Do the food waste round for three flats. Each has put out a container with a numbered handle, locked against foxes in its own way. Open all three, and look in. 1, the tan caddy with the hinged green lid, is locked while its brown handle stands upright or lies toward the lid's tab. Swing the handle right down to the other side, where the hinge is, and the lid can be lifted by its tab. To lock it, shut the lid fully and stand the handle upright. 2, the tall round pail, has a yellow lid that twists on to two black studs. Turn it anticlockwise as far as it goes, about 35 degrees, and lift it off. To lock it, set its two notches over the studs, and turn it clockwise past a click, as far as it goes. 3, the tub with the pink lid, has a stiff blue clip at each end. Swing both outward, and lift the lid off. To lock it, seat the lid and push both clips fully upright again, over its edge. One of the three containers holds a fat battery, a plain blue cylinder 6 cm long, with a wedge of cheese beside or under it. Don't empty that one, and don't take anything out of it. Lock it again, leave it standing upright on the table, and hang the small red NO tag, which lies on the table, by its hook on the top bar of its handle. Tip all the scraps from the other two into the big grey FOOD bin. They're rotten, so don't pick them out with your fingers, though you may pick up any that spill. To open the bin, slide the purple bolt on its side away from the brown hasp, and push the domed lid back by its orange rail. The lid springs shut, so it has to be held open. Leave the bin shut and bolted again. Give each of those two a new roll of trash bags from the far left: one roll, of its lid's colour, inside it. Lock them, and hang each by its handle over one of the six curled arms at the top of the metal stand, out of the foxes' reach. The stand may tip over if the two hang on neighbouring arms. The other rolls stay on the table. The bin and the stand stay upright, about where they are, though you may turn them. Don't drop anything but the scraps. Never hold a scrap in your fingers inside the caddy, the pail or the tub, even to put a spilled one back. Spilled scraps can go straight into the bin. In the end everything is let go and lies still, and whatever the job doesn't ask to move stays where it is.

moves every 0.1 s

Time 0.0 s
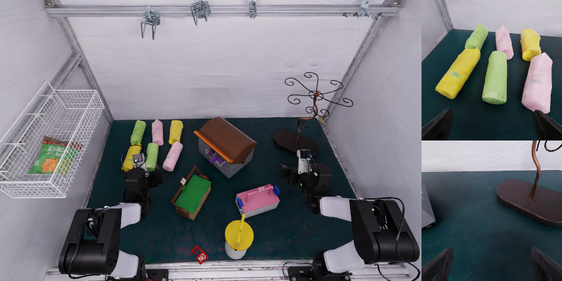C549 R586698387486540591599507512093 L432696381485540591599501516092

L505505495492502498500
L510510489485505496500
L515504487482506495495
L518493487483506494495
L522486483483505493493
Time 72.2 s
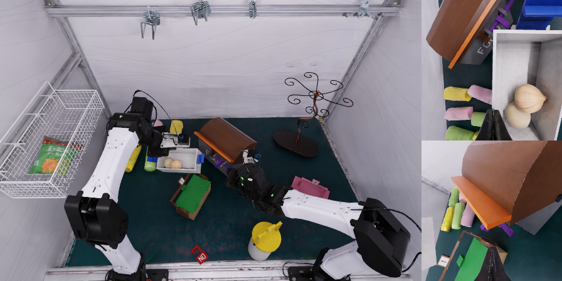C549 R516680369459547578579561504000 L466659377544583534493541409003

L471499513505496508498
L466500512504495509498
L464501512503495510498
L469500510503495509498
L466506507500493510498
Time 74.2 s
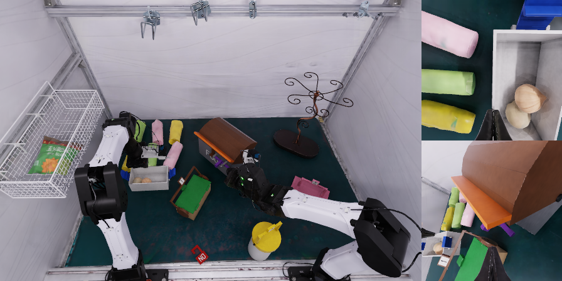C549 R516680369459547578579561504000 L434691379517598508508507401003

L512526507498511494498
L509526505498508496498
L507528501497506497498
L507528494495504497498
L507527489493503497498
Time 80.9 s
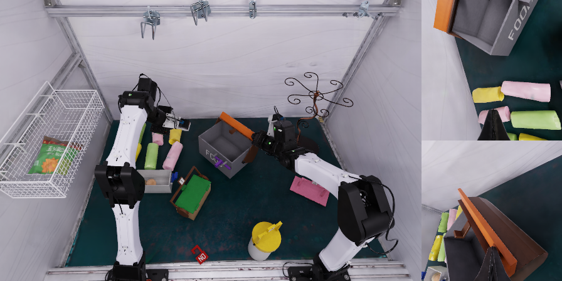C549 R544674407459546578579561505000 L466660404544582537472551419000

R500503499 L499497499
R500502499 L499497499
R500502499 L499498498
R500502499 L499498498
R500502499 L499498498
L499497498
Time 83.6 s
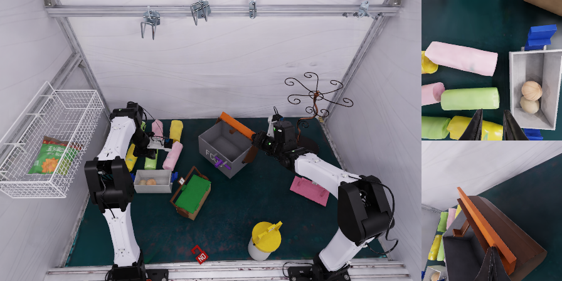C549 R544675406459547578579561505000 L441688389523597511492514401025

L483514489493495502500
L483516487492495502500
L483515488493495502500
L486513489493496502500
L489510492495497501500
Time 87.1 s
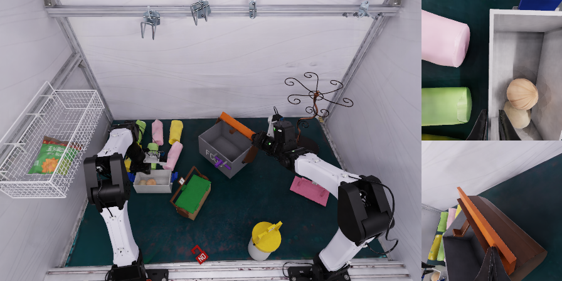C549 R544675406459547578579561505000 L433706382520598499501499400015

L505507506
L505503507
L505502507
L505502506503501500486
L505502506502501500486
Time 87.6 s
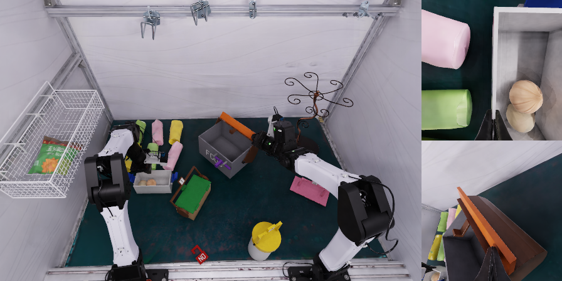C549 R544675406459547578579561505000 L434708382520598499501499400003

L504501504
L504501504
L504501504
L506486499500501499498
L507472493498501497498
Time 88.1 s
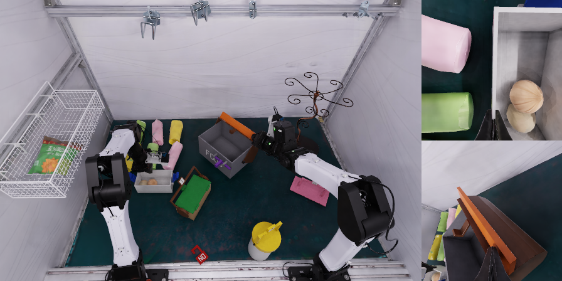C549 R544675406459547578579561505000 L435708383520598500500500400003

L508456495500502495497
L509443498504503493498
L514432504509505492498
L519425506512507491498
L524419515518509492497
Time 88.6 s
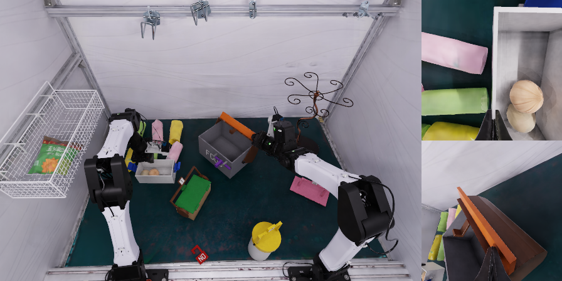C549 R544675406459547578579561505000 L439691388526596506495508400003

L528419522523510492497
L533426523523512493498
L537432523523513493497
L539442522522514493497
L539456522520514493498
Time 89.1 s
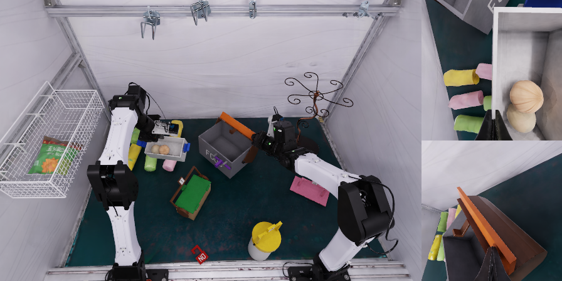C549 R544675406459547578579561505000 L452668398533590528483535408003

L531471517515511495497
L522478514512508496497
L514479512511506496497
L509477511511505496497
L507477511511504497498
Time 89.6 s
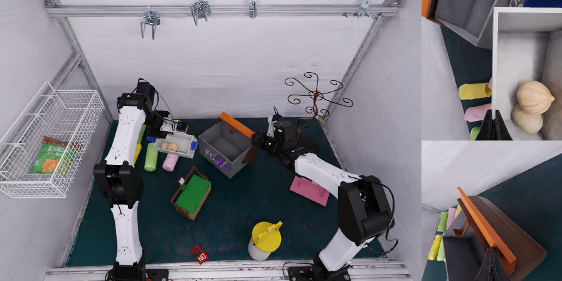C549 R544675406459547578579561505000 L462665401540586532475543413003

L506479510510504497498
L508480508509504497497
L508480507508504497498
L509480506508503498498
L507480505508503498498
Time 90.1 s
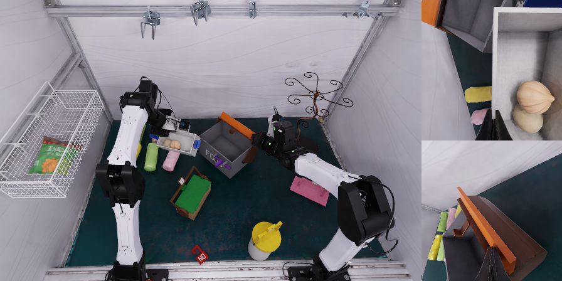C549 R544675406459547578579561505000 L465664403541585533472546416003

L504482503507502498498
L500482504507501498498
L498482504507501498498
L498483504507501498498
L498483504507501498497
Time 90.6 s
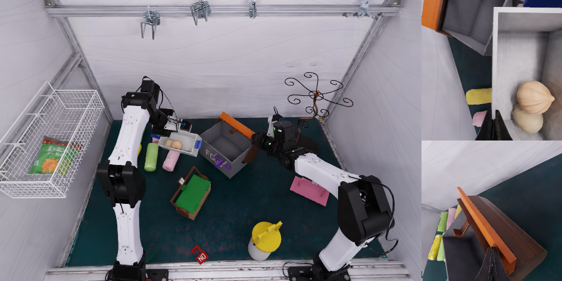C549 R544675406459547578579561505000 L466663403542584533471547417003

L498483503506501498498
L499485501505500498498
L499486500504500499498
L498488500503500499498
L497489499
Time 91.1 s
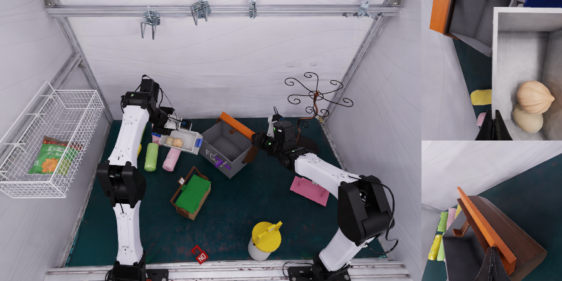C549 R544675406459547578579561505000 L467661404544582536471551419003

L497491498
L498496497
L499500497
L500501497
L500502498
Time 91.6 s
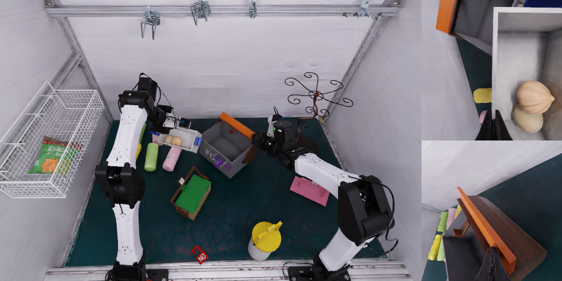C549 R544675406459547578579561505000 L466659404544582537472552419003

hold
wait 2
L513495506506502498498
L525489513511505496498
L530486517514506496498
L539482519517509494498
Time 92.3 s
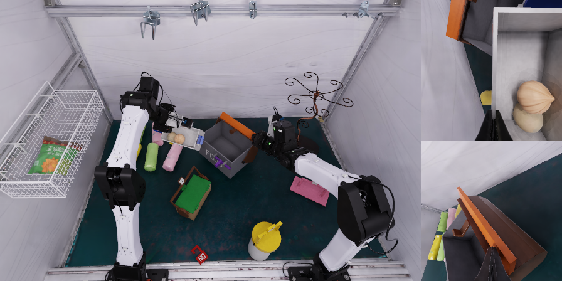C549 R544675406459547578579561505000 L471657406547578541470558425003

L545484517517510493498
L545484516516510493498
L547481515517510493498
L548479514518511492498
L548480512517511492498
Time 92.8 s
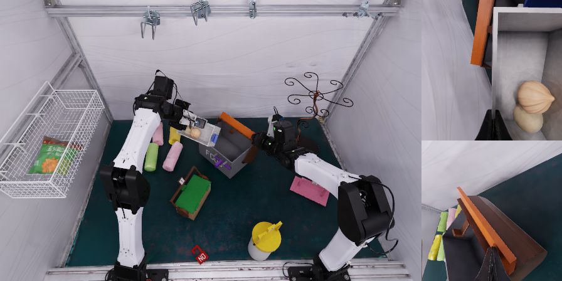C549 R544675406459547578579561505000 L487652408558567546465572439003

L550479511517511492498
L550477510518512491498
L551479509518512491498
L550479510518511490498
L550476511519511490498
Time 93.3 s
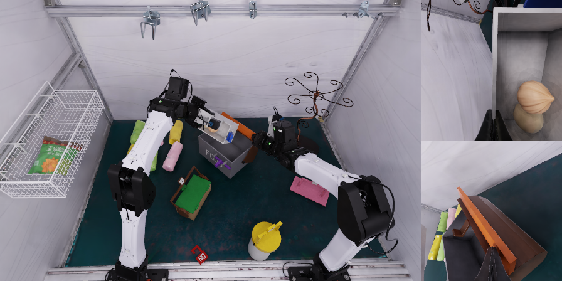C549 R544675406459547578579561505000 L504646409571553546465583458003

L546476512519510490498
L544477520520508486498
L543479529521506483498
L538485538522503480498
L534490543522502479498
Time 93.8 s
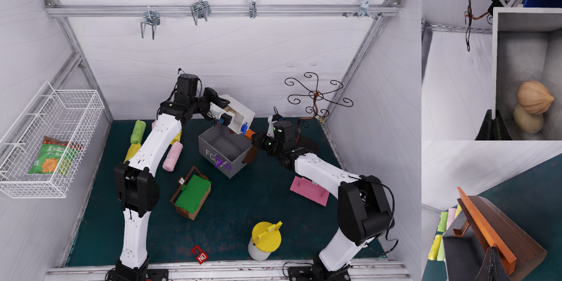C549 R544675406459547578579561505000 L518635413582529549477596482003

L525500537520500480498
L518502529519500480498
L511500517518500481498
L506492510519500481498
L502488504520499480498
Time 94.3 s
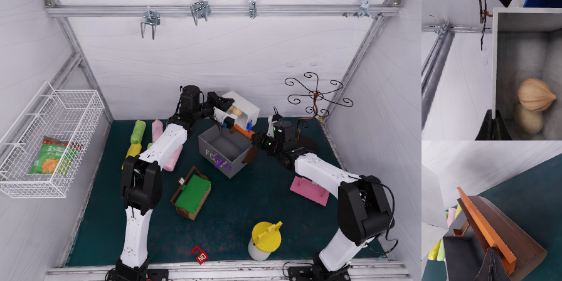C549 R544675406459547578579561505000 L522640419587506550494600497003

L498486500520499480498
L495483496521499479498
L493478494522498479498
L491479492522498478498
L489485492521498478498
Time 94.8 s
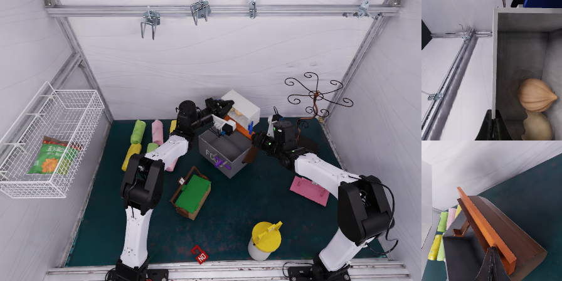C549 R544675406459547578579561505000 L521637415587481546513598516003

L488495493519498478498
L487506496516497479498
L487514500512496482498
L487515502509496484498
L487510504506495486498
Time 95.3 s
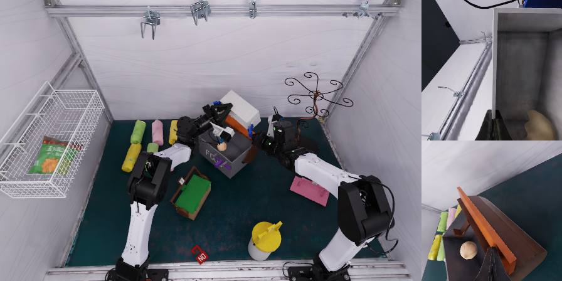C549 R544675406459547578579561505000 L520638412583460538529591531003

L488510507503494489498
L490513510500494491498
L491518513497493493498
L492523516495493494498
L493526518494493494498
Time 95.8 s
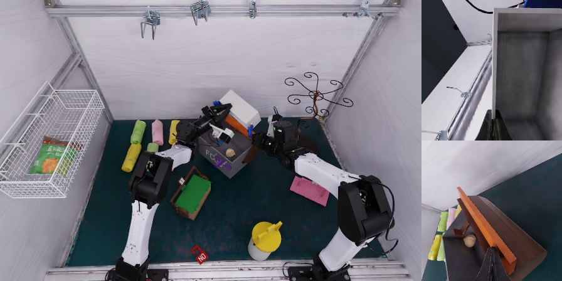C549 R544675406459547578579561505000 L519637410582456535533588535003

L493526518494493494498
L493524517495493494498
L492520516495493494498
L492516515496493494498
L492515514496493494498
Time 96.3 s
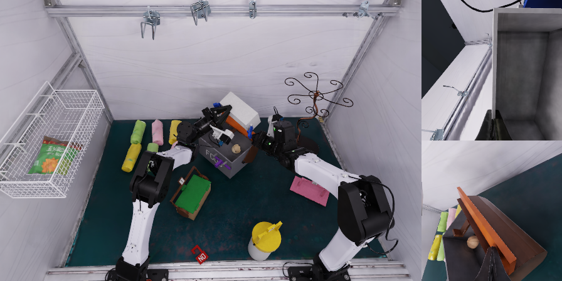C549 R544675406459547578579561505000 L519640411582456536532589533003

L492515514496493494498
L492515514496493494498
L493514513496494495498
L494510510497495496498
L495503506499496497498
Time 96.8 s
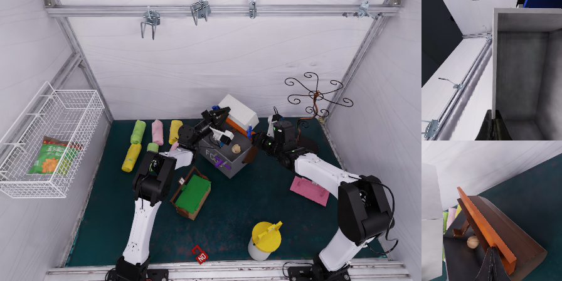C549 R544675406459547578579561505000 L518645414579455542534589531003

L496497502500497498498
L498495500
L499497499
L500497499
L501497498
